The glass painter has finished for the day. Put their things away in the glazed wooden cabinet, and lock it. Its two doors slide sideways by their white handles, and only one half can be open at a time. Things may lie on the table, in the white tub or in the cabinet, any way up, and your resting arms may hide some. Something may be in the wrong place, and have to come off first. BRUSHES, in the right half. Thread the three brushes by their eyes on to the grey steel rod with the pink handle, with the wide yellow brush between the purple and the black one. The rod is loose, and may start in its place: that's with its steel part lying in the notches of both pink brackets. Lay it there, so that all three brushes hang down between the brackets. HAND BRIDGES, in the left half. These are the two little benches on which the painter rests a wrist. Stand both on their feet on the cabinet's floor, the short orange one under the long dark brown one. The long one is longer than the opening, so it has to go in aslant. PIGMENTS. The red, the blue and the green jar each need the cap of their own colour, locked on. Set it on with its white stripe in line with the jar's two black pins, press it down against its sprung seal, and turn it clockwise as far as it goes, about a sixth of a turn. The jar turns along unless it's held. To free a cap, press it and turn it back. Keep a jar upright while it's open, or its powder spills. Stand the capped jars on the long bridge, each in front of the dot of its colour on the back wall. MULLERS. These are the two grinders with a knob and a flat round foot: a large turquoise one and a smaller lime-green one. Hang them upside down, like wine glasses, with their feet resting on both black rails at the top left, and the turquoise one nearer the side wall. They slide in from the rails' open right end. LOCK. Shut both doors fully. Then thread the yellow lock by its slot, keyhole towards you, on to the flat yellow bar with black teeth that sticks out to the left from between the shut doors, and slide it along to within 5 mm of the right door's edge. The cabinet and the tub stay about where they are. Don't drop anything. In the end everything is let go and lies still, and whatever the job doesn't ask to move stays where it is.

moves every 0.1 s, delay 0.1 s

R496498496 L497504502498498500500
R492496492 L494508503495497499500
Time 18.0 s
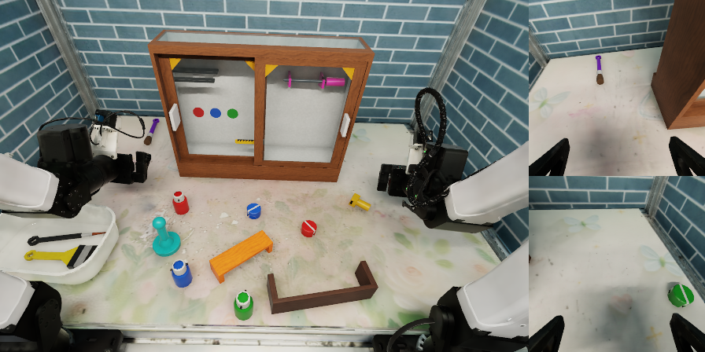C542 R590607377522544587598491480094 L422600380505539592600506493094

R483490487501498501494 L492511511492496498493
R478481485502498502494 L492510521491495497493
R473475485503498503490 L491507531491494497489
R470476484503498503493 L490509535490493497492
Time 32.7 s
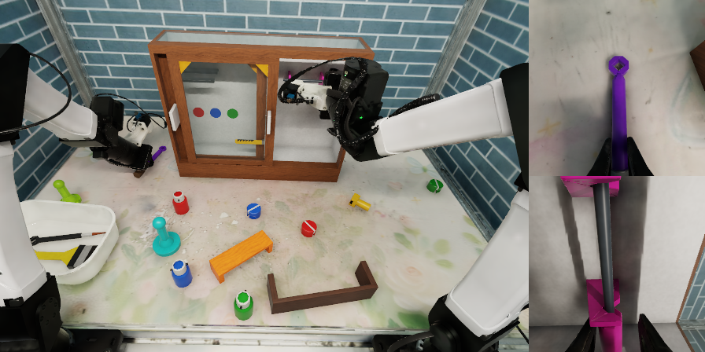C542 R540561406502501600501400501038 L421626402514580559597499477016

R501503500 L503494501504504500500
L503496502504503500500
L503497501504503499500
L503499501503503499500
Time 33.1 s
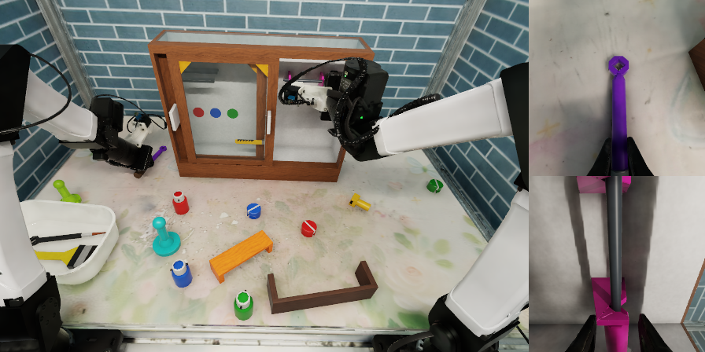C542 R541562406502502600501400502038 L421626402515579559597500476016

L503498501503503499500
L503498501503503499500
R500500500501500500495 L502498501503503499500
R500500500501500500495 L502498501502503499500
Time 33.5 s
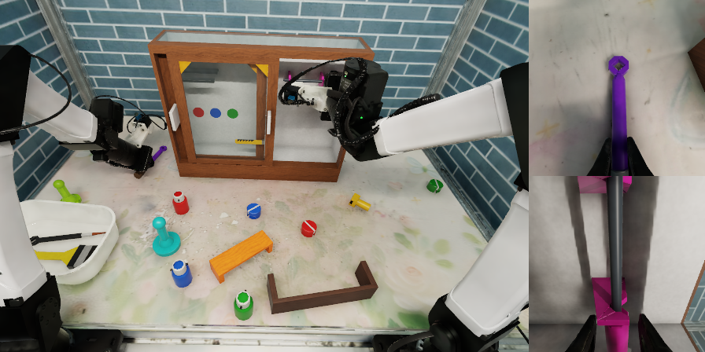C542 R541562406502503600501400503037 L421626402515578560597500476016

R500500500501500500495 L502498501502503500500
R500500500501500500495 L502498501502503500500
R500499500501500500495 L502498501
R500499500501500500495 L501498501
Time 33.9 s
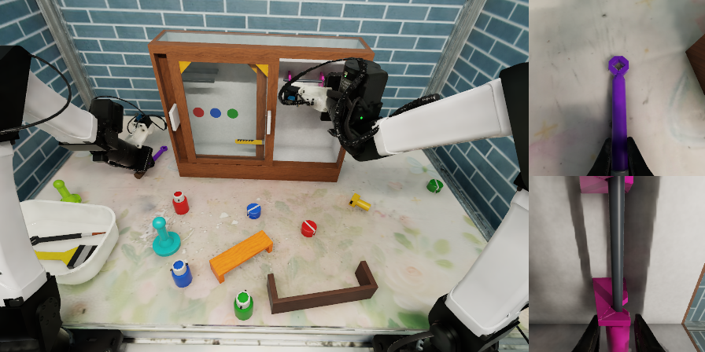C542 R541562406502503600500400503030 L421626402516578560597500475016

R500499499501500500495 L501498502
R500499499501500500495 L500498502
R500500499500500500495 L500498501
R500501499500500499495
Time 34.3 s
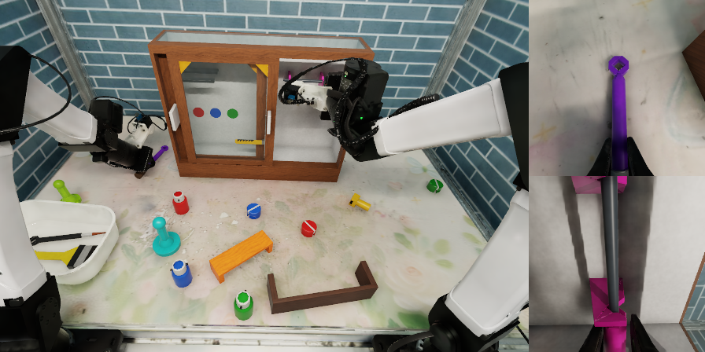C542 R541561406502501600501400501023 L422626402517577561596500473016

R500502499500500499495
R500502499500500500495
R500502499499500500495
R500502499499500500495
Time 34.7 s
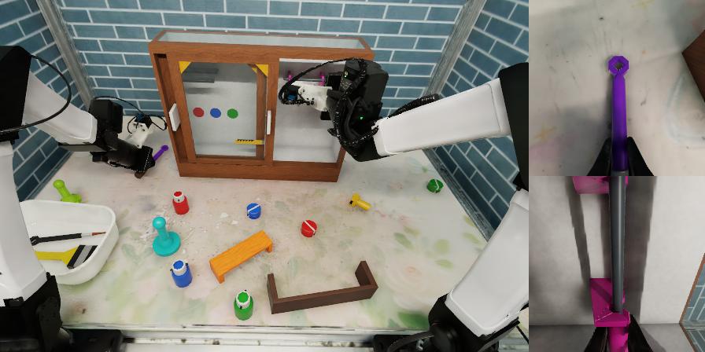C542 R541562406502501600500400501018 L422626402517577561596500473016

R500501499500500500495
R500501499500500500508
hold
hold
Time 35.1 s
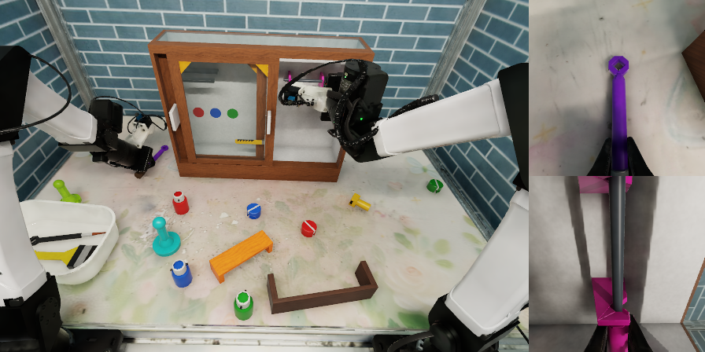C542 R541562406502502600500400502018 L422626402517577561596500473016

hold
R500496500501500501500 L500499500500499500514
R500493500503500501500 L500499500500499500506
R500491499504500502500 L500499500500499500506
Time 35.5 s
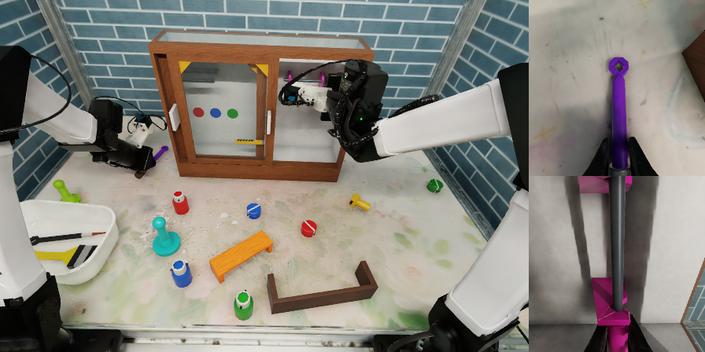C542 R541562406502502600500400502018 L422626402517577561596500473024

R500488499505500502500
R500485499506500503500 L499497498500500500507
R501482499507500503500 L498495496500500500505
R501482499507500503500 L498489493
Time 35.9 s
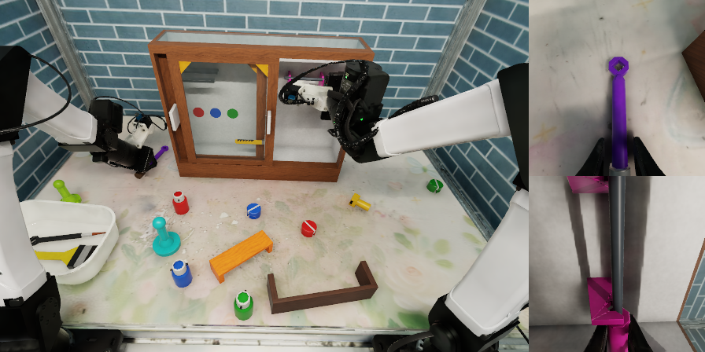C542 R541561406502499600501400499018 L422626402517577561596500473030

R501482499507500503500 L497483490
R500483499507500503500 L497479491497500501500
R500484499507500503500 L498479491494500501500
R500486499506500503500 L499482495489500502500
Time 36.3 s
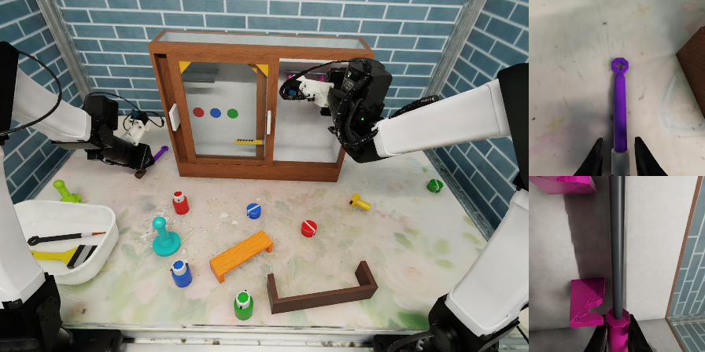C542 R541557405502494600503400494018 L421622400517577561597500474031

R500489500504500502500 L499481499486500503500
R500495500 L501483506483500505500
R500499501500500500500 L502491507479501506500
L506505505475501506505
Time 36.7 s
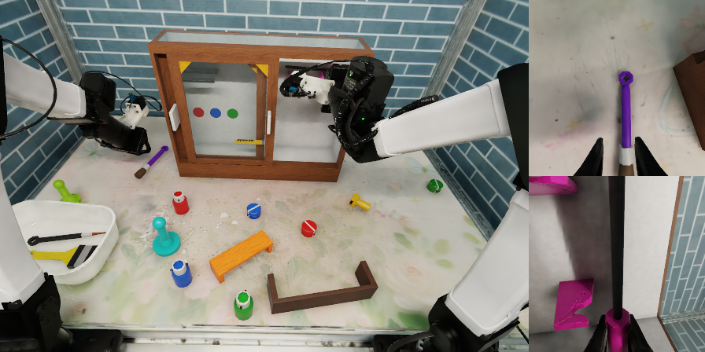C542 R541555405502491600505401491018 L419612405514581556597501476031

L508519498471501505505
L507524489473501505500
L505520487476501504500
L505516487479501504500
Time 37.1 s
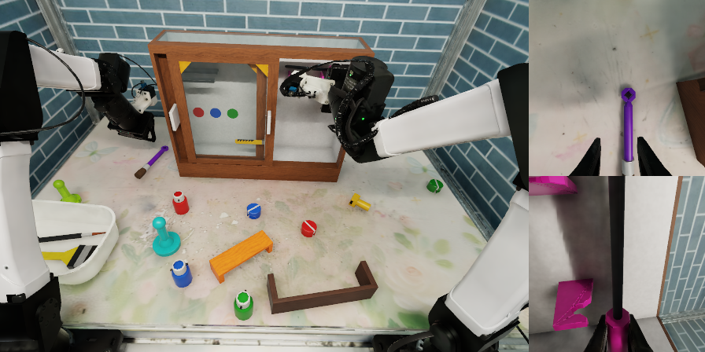C542 R541555405502491600505401491018 L421611411510590542597501475036

L505513491482501503500
L505514490484501503500
L505514489484501503500
L505514491484501503500
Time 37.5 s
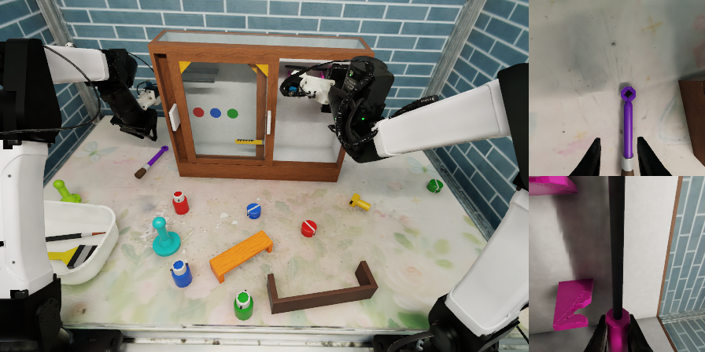C542 R541555405502491600505401491018 L421611412508594533597501475036

L505513491487501502500
L505513489488500502500
L505514486488500502500
L505512490490500502500
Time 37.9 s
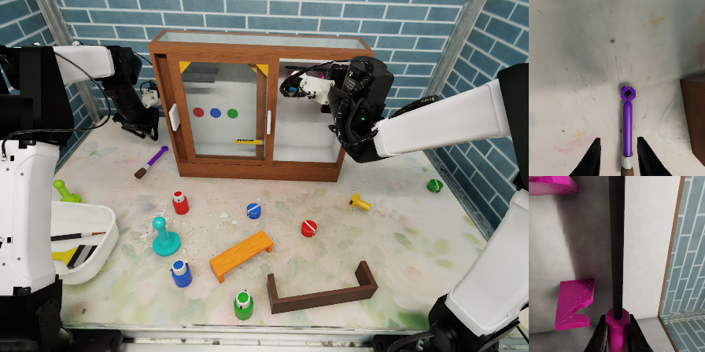C542 R541555405502491600504400491018 L421611413506596527597501475036

L505512490491501501500
L504513489492501501500
R500498500 L504512490492500501500
R500498500 L504512491493500501500
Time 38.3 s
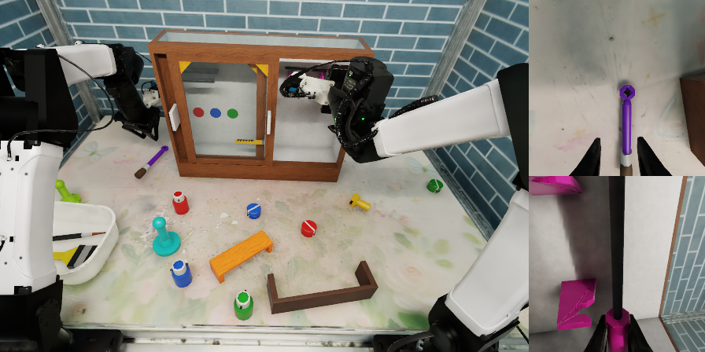C542 R541556405502492600504400492018 L422612413506597525597501475036

R500498500 L503511493494500501500
R500498500 L502507494496500500500
R500498500 L500502497
hold
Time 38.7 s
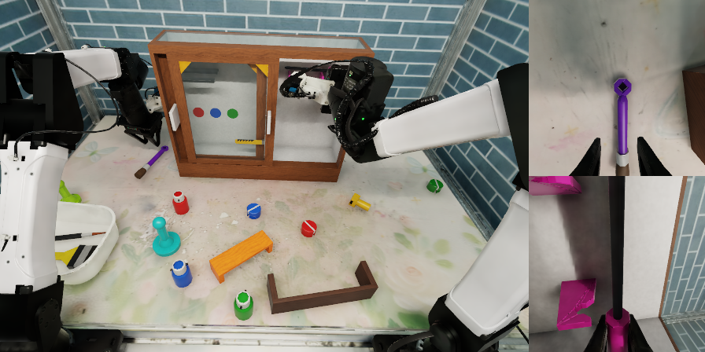C542 R541556405502492600504400492018 L423615410505598519597500474036

L500498501
L499498502
L500498502
L500499502
L500500501
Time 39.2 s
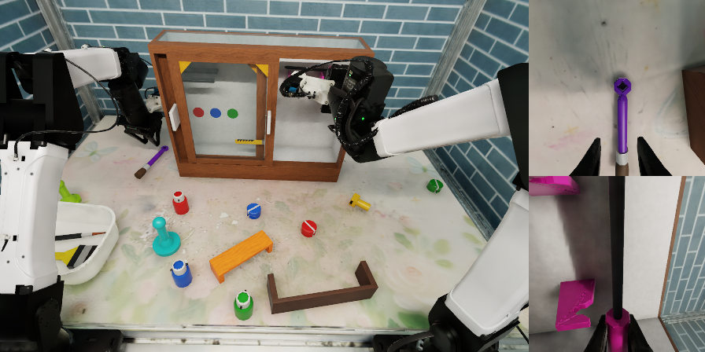C542 R541555405502491600504400491018 L423614411505598519597500474036

hold
hold
R500499500500500500490 L500503500
L501506500
R500496493 L502513500500501500500
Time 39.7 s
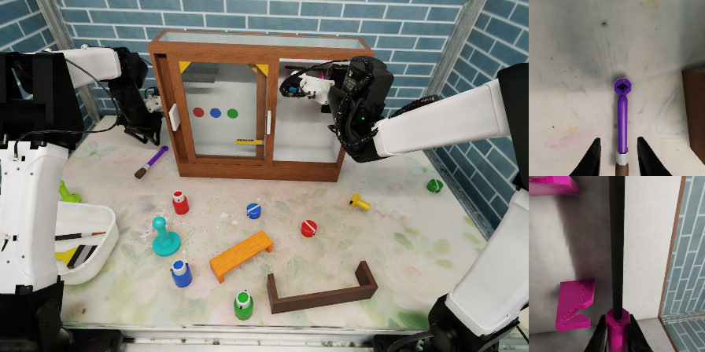C542 R541555405502491600504400491018 L423614411505598519597500474036

R500495487501501501490 L503519500
R501496478 L504525499
R503496469 L505528500
R504498459 L505529501
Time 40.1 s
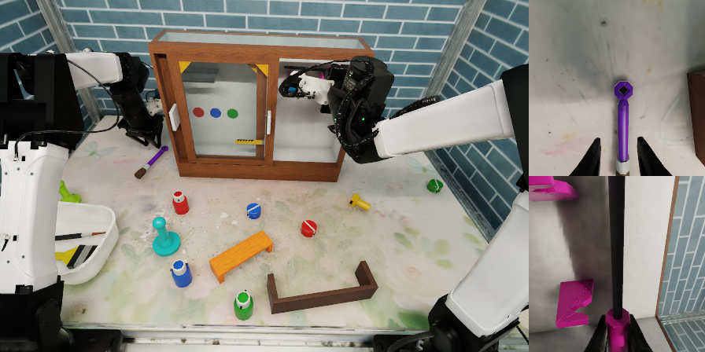C542 R540555403501491600505400491018 L423618411505598520597500474036

R506497455 L505527501
R507499466 L504520501
R507501470 L503514500
R507504473499503500490 L503511500
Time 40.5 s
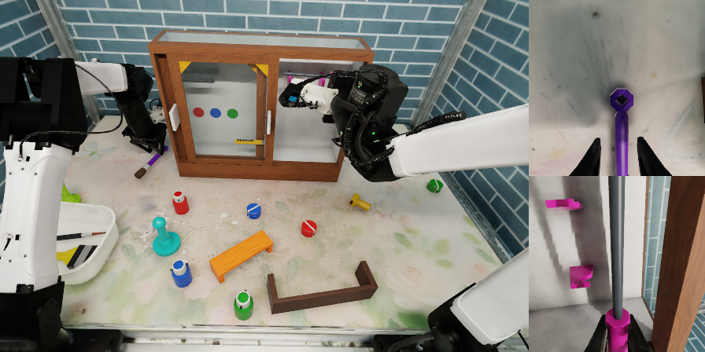C542 R539553392500490600505401490018 L423623412505598520597500474036

R506508473 L503511499
R506504475 L503511497
R507505479 L503510496
R507509481498503499490 L503509496
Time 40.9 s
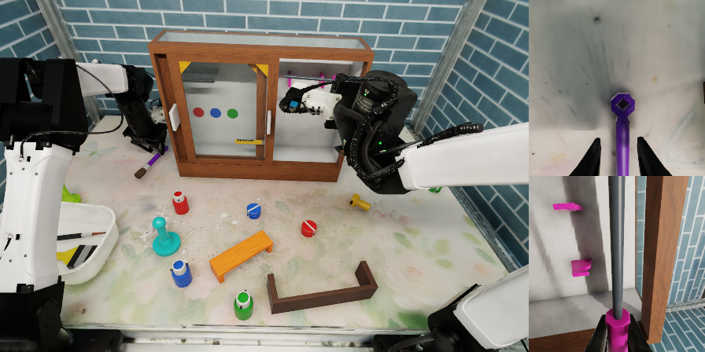C542 R539553386500489599506401489018 L424624412505598521597500474036

R507510483498503498490 L503509496
R506509484498503498490 L503509496
R506508488498502498490 L502508496
R506507488498502499490 L501506497
